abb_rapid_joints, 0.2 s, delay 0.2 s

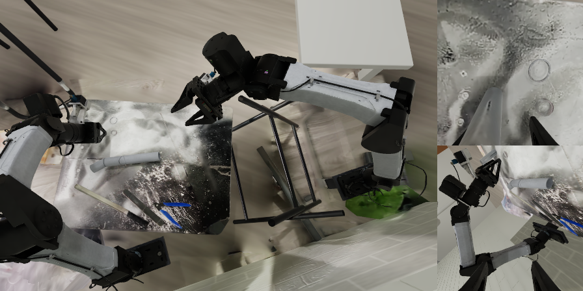R joints 47 129 118 -27 -41 102, 321 113 231, -8 88 -46, -59 -41 -69, 50. L joints 6 120 84 -40 9 23, 440 424 28, 24 -13 -96, -32 -95 5, 55. Camera 101 90 749, 22 -7 -97, -32 -95 0
T_ROB_R: MoveAbsJ [47.5,128.5,117.7,-27.0,-41.1,101.5], vmax, fine, tool0;
T_ROB_R: g_MoveTo 50.1;
T_ROB_L: MoveAbsJ [6.5,120.4,83.6,-40.2,8.9,23.2], vmax, fine, tool0;
T_ROB_L: g_MoveTo 55.0;

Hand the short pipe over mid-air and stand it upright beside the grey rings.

T_ROB_R: MoveAbsJ [47.5,128.5,117.8,-27.0,-41.1,101.5], vmax, fine, tool0;
T_ROB_R: g_MoveTo 50.5;
T_ROB_L: MoveAbsJ [6.7,116.6,85.1,-39.9,9.0,23.5], vmax, fine, tool0;
T_ROB_L: g_MoveTo 54.5;
